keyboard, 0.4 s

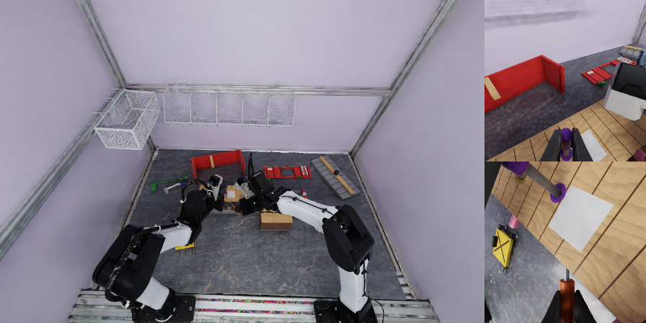R -12 781 394, -65 75 13, 69 51 51, 13. L -71 715 457, 49 24 84, 86 0 -50, 10. Camera 859, 1 77 64, 100 -1 0

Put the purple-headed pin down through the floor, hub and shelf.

R> x13 L> f1 x10
